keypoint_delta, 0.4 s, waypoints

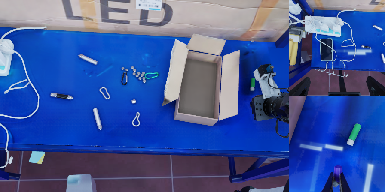R 399 816 316, -11 91 41, 98 2 20, 12. L -361 558 264, -2 90 44, 100 0 3, 95. Camera 853, 7 92 38, 100 -8 0

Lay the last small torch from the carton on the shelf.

R504516500518498511495497505 L500500500
